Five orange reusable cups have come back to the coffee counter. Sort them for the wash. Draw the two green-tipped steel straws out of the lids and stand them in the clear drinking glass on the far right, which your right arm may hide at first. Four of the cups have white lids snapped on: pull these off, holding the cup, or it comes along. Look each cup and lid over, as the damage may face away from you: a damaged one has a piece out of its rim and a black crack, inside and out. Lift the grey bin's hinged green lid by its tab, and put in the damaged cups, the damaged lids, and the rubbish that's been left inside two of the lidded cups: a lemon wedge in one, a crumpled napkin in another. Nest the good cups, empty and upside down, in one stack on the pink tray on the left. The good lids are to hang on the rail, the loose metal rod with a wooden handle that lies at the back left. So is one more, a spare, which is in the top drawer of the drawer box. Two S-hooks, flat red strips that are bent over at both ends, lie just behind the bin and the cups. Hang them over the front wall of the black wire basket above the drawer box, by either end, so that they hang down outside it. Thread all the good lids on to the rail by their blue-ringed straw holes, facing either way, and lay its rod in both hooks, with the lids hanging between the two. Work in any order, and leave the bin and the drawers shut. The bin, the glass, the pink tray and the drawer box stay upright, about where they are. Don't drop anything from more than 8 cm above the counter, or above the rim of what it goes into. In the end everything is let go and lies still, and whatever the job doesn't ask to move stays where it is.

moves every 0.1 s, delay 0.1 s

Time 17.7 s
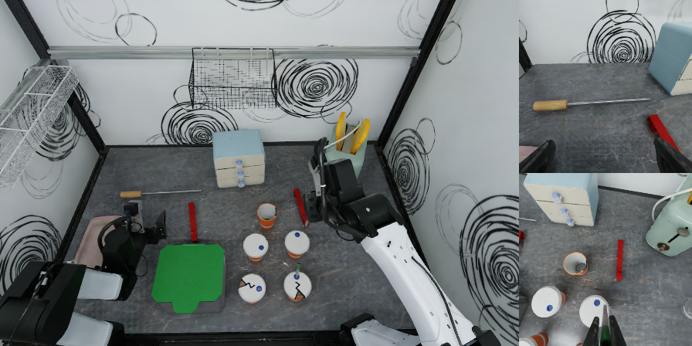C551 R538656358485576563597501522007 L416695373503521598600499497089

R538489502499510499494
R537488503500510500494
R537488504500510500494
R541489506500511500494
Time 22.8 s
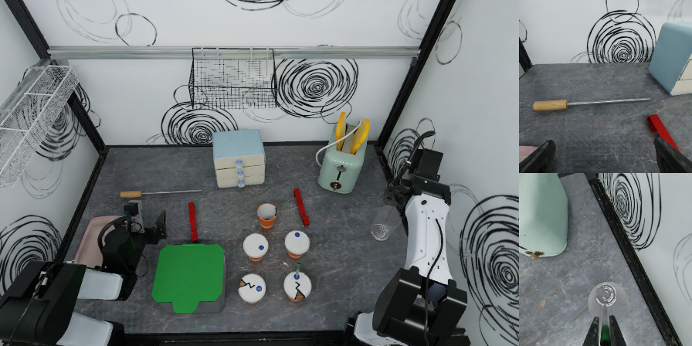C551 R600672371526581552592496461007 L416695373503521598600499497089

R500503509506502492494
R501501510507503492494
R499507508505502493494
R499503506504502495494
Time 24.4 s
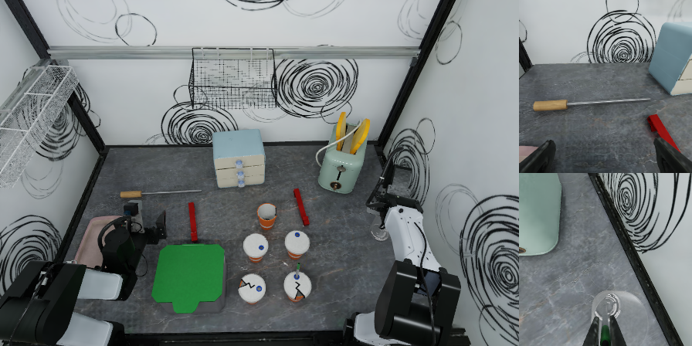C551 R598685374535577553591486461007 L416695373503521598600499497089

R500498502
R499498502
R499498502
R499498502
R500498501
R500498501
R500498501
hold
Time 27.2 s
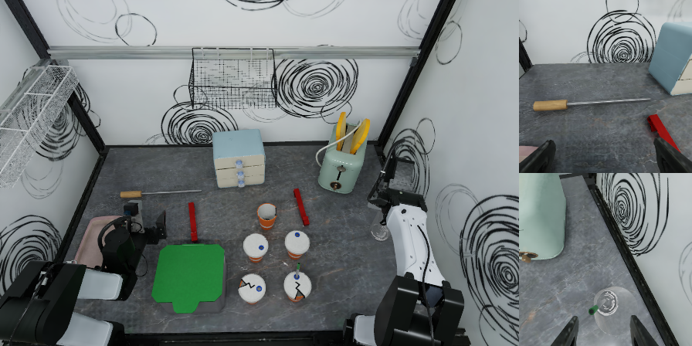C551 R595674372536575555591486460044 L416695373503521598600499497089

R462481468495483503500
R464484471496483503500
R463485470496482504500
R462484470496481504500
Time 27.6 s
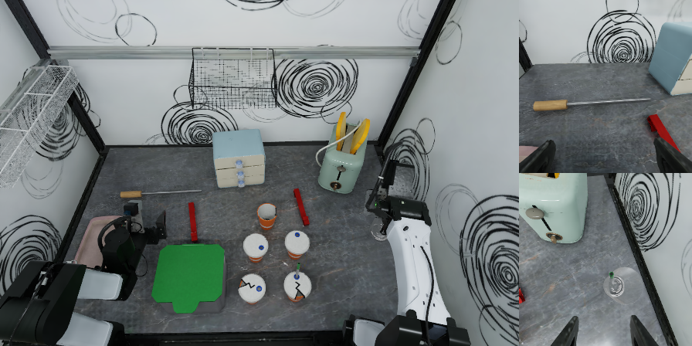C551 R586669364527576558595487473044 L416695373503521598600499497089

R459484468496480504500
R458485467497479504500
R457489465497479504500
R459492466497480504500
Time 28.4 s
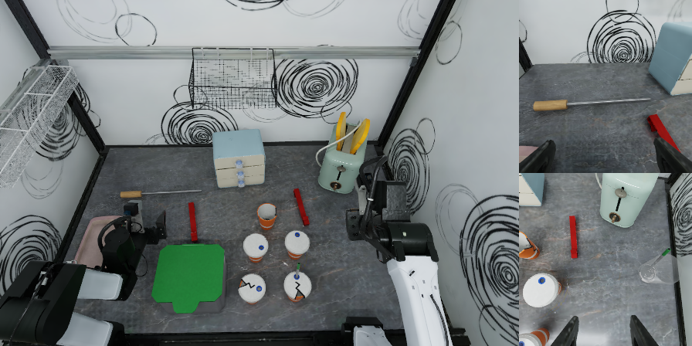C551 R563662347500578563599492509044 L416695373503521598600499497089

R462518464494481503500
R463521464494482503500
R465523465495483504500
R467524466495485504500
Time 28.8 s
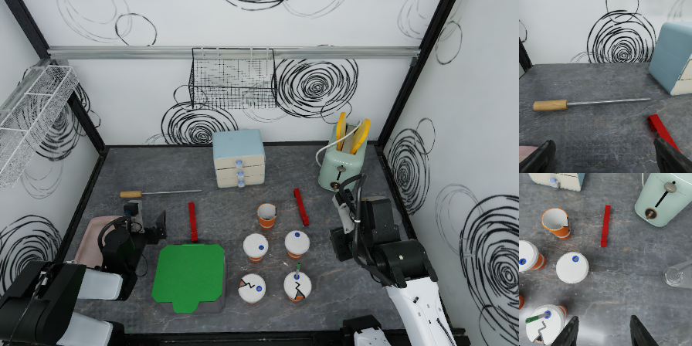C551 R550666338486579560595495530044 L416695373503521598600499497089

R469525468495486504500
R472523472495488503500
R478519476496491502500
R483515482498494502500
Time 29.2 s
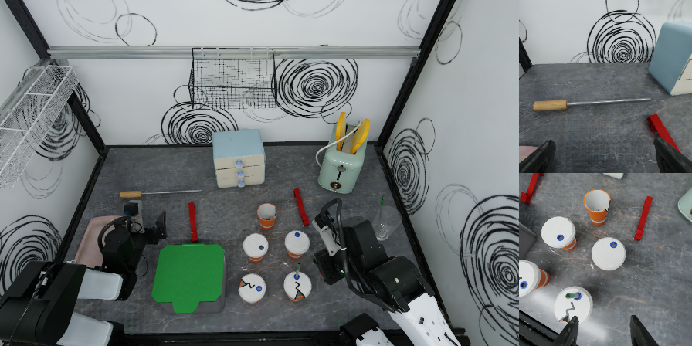C551 R539673328472580553588500548044 L416695373503521598600499497089

R488510487499496502500
R491508491500498502500
R492506493500498502500
R492505494
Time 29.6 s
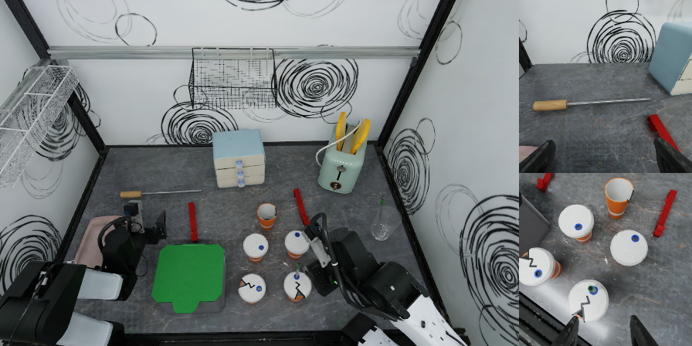C551 R534676323467581549584501554044 L416695373503521598600499497089

R494504494500498502500
R494504495
R497503497
R496503496501498501500
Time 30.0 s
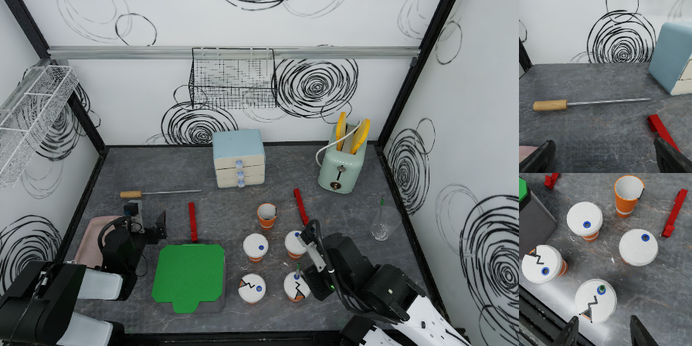C551 R532678321465581547583503556044 L416695373503521598600499497089

R496503496
R496504495501498501500
R498503497
hold
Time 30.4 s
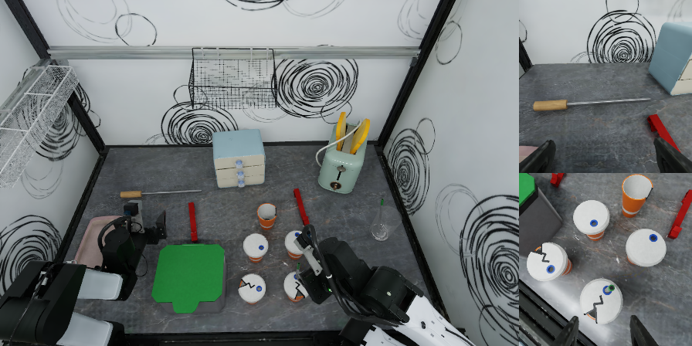C551 R530679320464581547581503558044 L416695373503521598600499497089

hold
hold
R499507505498500501500
R497513511495500500500
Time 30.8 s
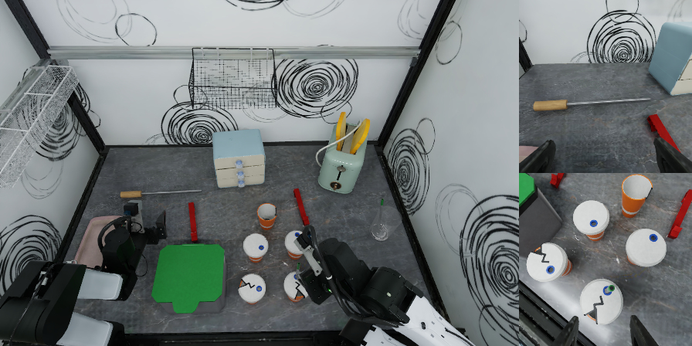C551 R530679320464580547582503558044 L416695373503521598600499497089

R496512510496499500500
R492513509496497500500
R490511507498495502500
R491511507498496502500
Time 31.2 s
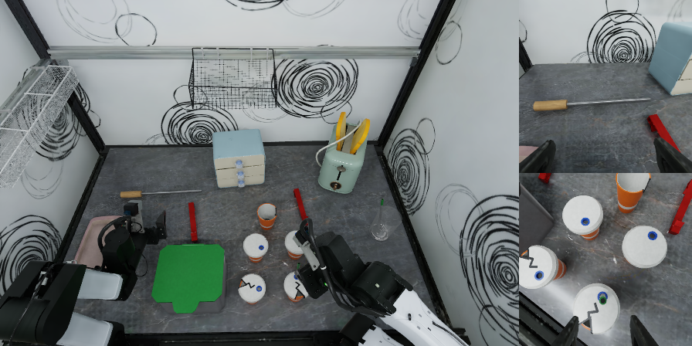C551 R530683324466583545583505555044 L416695373503521598600499497089

R492510507498497501500
R493506504499497501500
R493505504500497502500
R494506503
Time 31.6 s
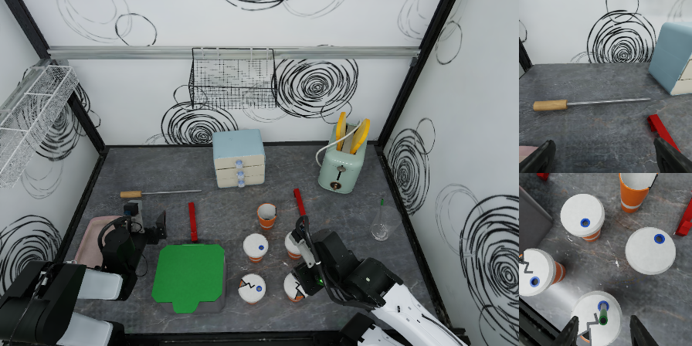C551 R528686326465583543583506556044 L416695373503521598600499497089

R495507503
R495507504
R495506503
R496504502
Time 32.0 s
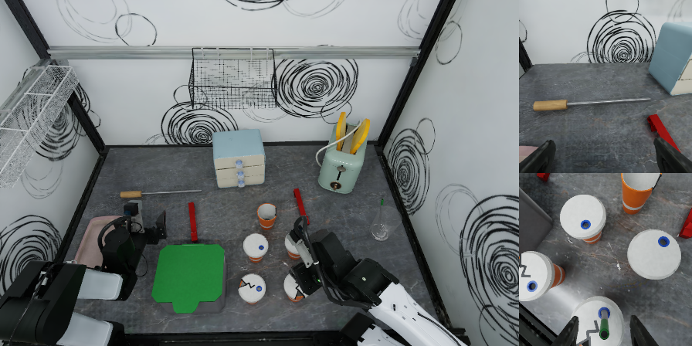C551 R527688327464583543582506556044 L416695373503521598600499497089

R497502501
R498501500
R498502499
R499502499
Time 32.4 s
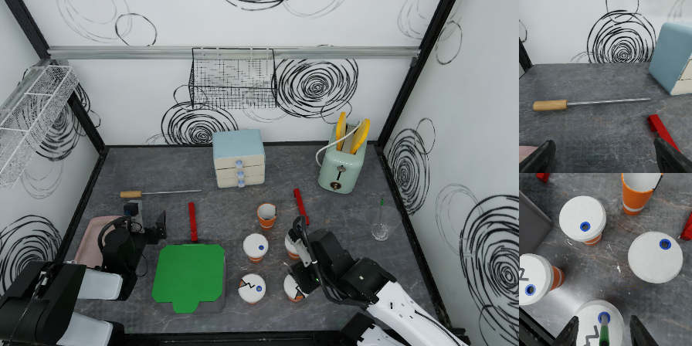C551 R526689327464583543582506556044 L416695373503521598600499497089

R499502498
R499502498
R499502498
R499502498
R499502498
R499502498
R499502499
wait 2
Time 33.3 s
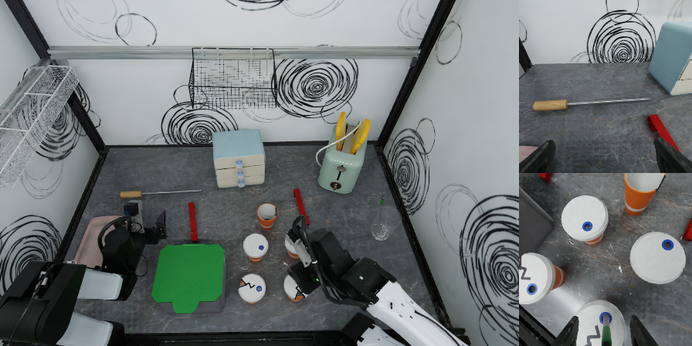C551 R526689327463583543582507558044 L416695373503521598600499497089

hold
hold
R500500500499500500460 L503495498498501502460
R500500500500500500460 L506490496497501503460
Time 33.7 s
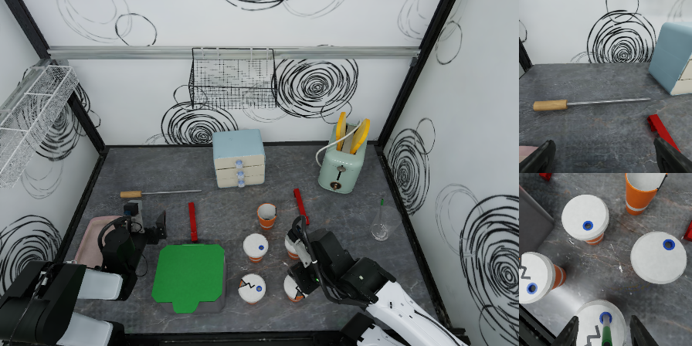C551 R526689327463583542581507558034 L416695373503521598600499497080

R500500500500500500477 L510483494495502505466
R500499499500500500494 L511480494493502507487
R500497497504500500494 L511481494490502508493
R501493495509500501494 L510486491486501510500
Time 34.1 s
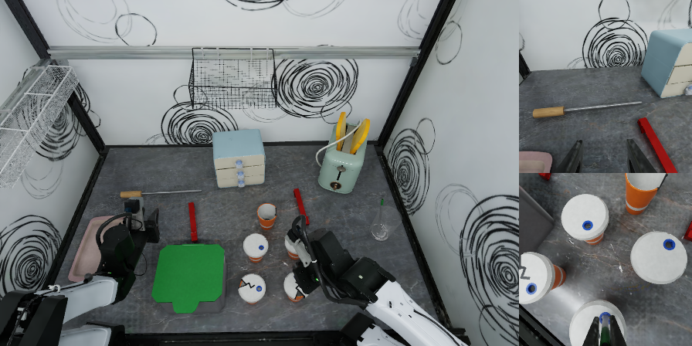C551 R526689327463583542581507558007 L419687371506521598600502494038

R501490495511501500494 L511489489483501511500
R502487497511502500494 L511489487482501513500
R503476501507504500494 L511487485481501514500
R504468503503504499494 L511484483481501515500
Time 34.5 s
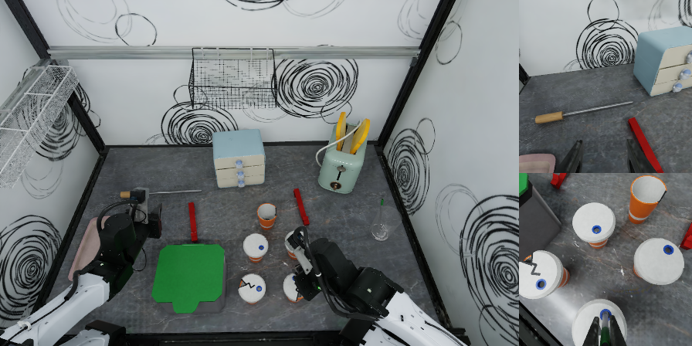C551 R525687325460578548579502561007 L425677369507530595599509490038

R504455503502504500494 L512481480480502516500
R503447503502503500494 L511478478480502517500
R505448500 L511477475480502518500
R506450498499502498494 L510477473480502519500
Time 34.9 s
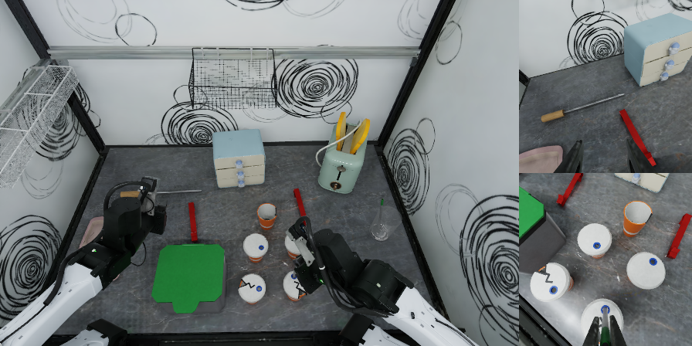C551 R525674326460576551580502560007 L432666366508543590597518482038

R508454498499503498494 L511481470479503522500
R510459498498503498494 L510483467479503523500
R518471503498506497494 L508486463481505524500
R524481508498509497494 L506488460483505525500
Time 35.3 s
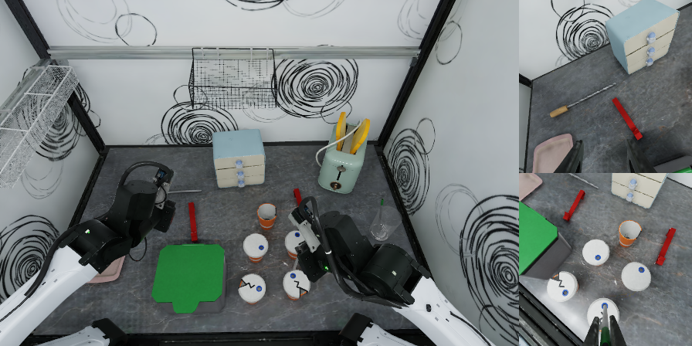C551 R525658327460575553581502558007 L441654359507558581591530471038

R521491505498507498494 L498495468486502521500
R525494509498508498494 L497498467489503521500
R529493514499509499494 L497500465491504521500
R527491515500509500494 L498498469493504518500
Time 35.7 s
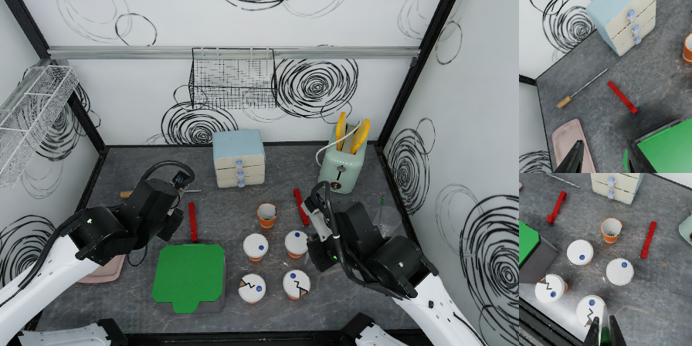C551 R533656332469577555588501548007 L446651349503568573580542458038

R526490516501509500494 L498499470496505517500
R526489517502509501494 L496502471498505516500
R530488520502511501494 L498504469499506517500
R532488522503512501494 L498506469500507516500
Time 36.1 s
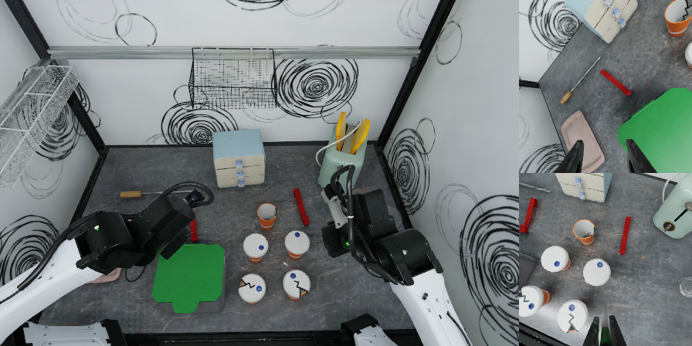C551 R544656338479578559594501534007 L450651339501572570568551447038

R530487524503511501494 L496509471502506515500
R532486526504511500494 L495511471503507515500
R521486520505507500494 L491510480503503512500
R522485519505508500494 L490512481504504512500
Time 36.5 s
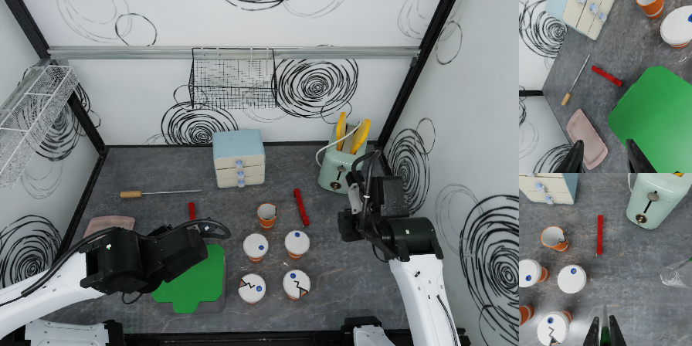C551 R556657346489580559599501517007 L454655329501572569554558439038

R526485520505509500494 L490514479506505511500
R535486525505513500494 L492519474507508512500
R527488521505510500494 L491513481506505509500
R526488520505509500494 L490512484508504508500
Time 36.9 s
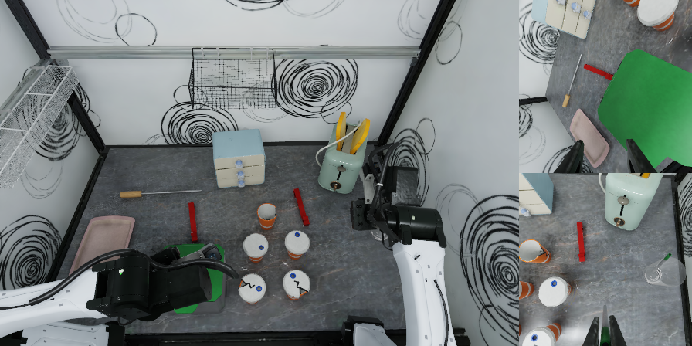C551 R565657351497580560600501504007 L455662320502571570541564434038

R529486520505510500494 L491514482509506508500
R537486523505514499494 L493521477510509509500
R528487520505511499494 L492515485508506507500
R529488519505511499494 L492515486509505506500
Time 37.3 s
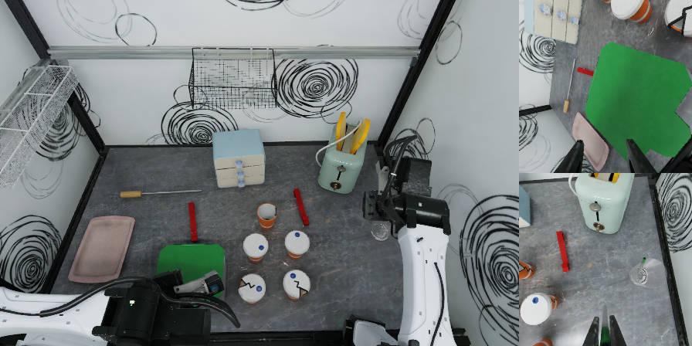C551 R575657357504580560600501492007 L456669312505569573529569433038

R535487519505513499494 L493516484510506506500
R543487522505516498494 L494523478511510508500
R532488518504513498494 L493516487510506506500
R529488516504512498494 L494514490510505505500
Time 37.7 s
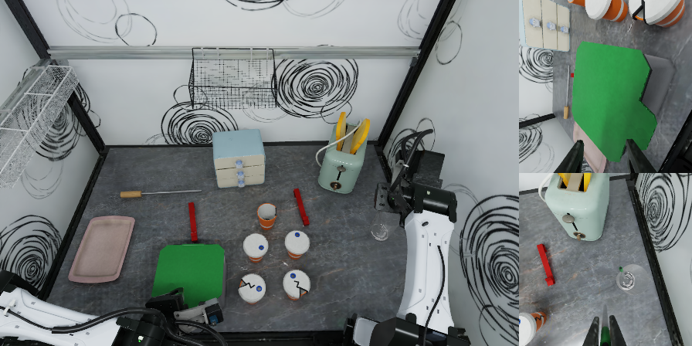C551 R586657362511580560598501480007 L457677304510566575517573434038

R528487515505512498494 L495511491510505504500
R531487515505512498494 L496513489510506505500
R526488513504510499494 L496509493509505504500
R521488512504509499494 L497506496508503502500
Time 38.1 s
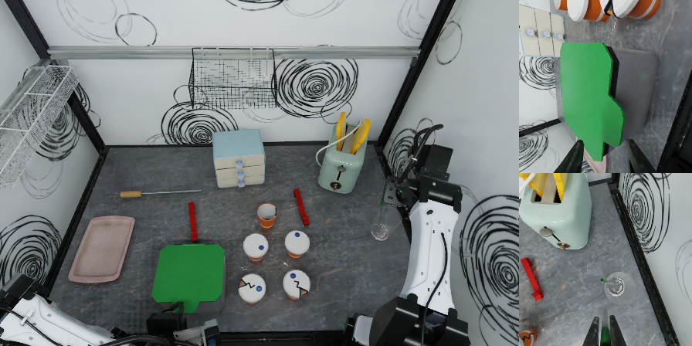C551 R594658366517579558596501471007 L456683299512563577508577436038

R518487510504508498494 L498504497507503501500
R516487509504508498494 L498503497507503502500
R515488508504507498494 L497502499507503502500
R515488508503507498494 L497501500507503502500
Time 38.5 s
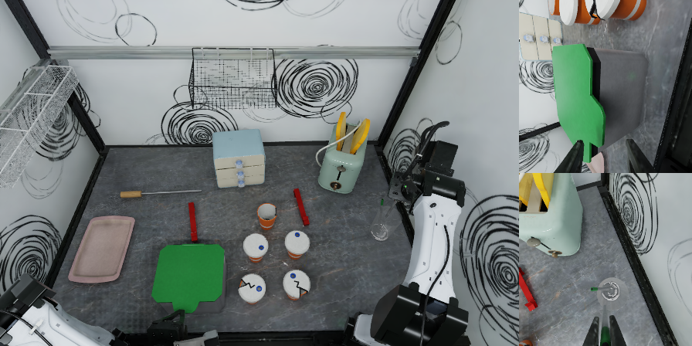C551 R598657368521579558594501465007 L457687296515561578506578438038

R512489507503505498494 L496499502507502502500
R512488507503505499494 L497499501507502502500
R512489506503505499494 L497499501507502503500
R512489506503506499494 L497499501507503503500
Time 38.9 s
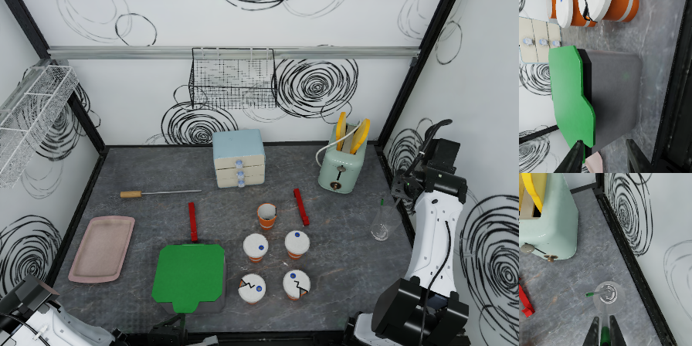C551 R601657369522579557593501463007 L457689294516560578504579438038

R508490505503505499494 L496498503506502503500
R506490504503504498494 L496496505506501502500
R505489504503503498494 L496495506506501502500
R505489504503503498494 L495494506506501502500
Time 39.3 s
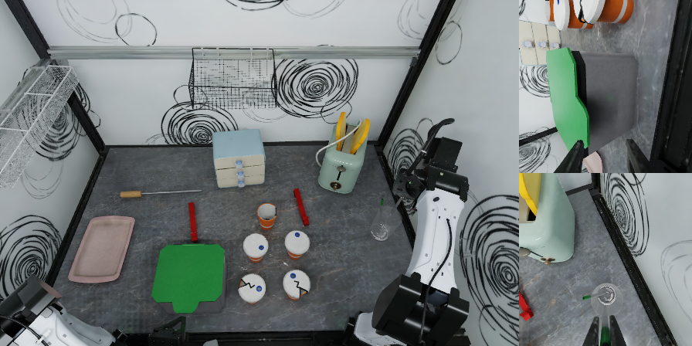C551 R602658370523579557592501461007 L457690293517560578503579439038

R504489504503502499494 L495494506506501503500
R504489504503502499494 L495494506506501503500
R504489504503502499494 L495494506506501503500
R505489503503503498494 L495494506506501503500
R504489503503503498494 L495494506506501502500
R504491503503502499494 L495494506506501502500
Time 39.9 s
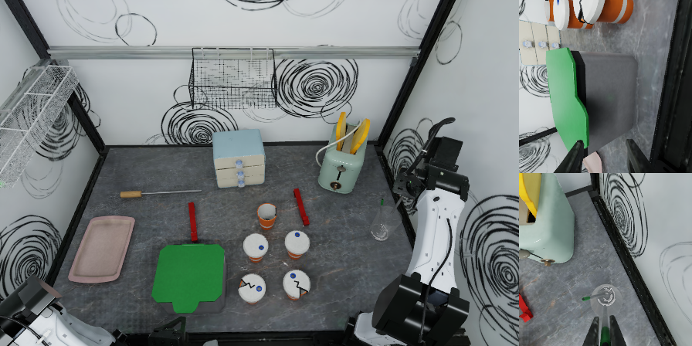C551 R602657370524579557592501460007 L457690293517560578503579439038

R503492502502502499494 L495494506506501503500
R503492502502502499494 L496494506506501503500
R503492502502502499494 L496493506506501503500
R502493502 L496494506506501503500
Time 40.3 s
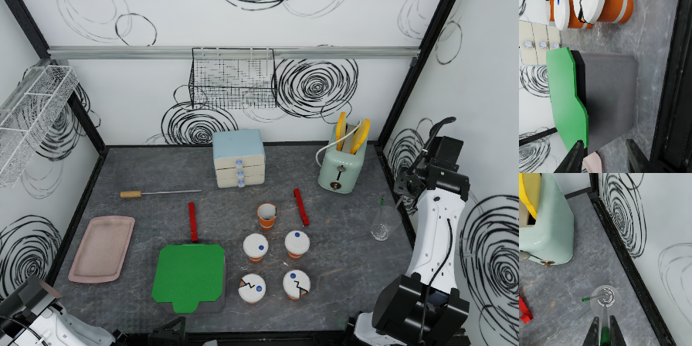C551 R603656370524578557592501460007 L457690293517560578503579439038

R502494502 L496494506505501503500
R502494502 L496493506505501503500
R502494502 L496494506505500503500
R502494502 L496494506505500503500
R502494502 L496494506505501503500
R502494502 L496493506505501503500
R501496501 L496493506505501503500
L496493506505501503500
